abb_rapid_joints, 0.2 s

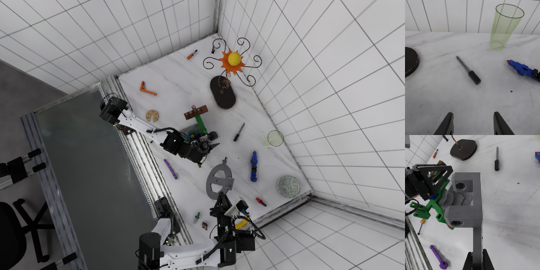R joints -26 89 75 -71 -57 -47, 314 -303 203, 39 74 -54, 52 -67 -53, 9. L joints -55 116 89 -13 -41 -35, 402 -72 161, 86 -9 -49, -6 -99 9, 41. Camera 297 -149 976, 8 16 -98, 89 -45 0
T_ROB_R: MoveAbsJ [-26.1,89.3,74.5,-70.7,-57.1,-46.5], vmax, fine, tool0;
T_ROB_R: g_MoveTo 8.9;
T_ROB_L: MoveAbsJ [-54.9,116.3,89.2,-13.0,-41.1,-35.3], vmax, fine, tool0;
T_ROB_L: g_MoveTo 40.6;

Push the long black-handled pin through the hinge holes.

T_ROB_R: MoveAbsJ [-27.2,90.2,72.8,-70.0,-60.3,-48.0], vmax, fine, tool0;
T_ROB_R: g_MoveTo 0.0;
T_ROB_L: MoveAbsJ [-52.2,126.2,97.6,-11.8,-39.6,-33.2], vmax, fine, tool0;
T_ROB_L: g_MoveTo 39.7;
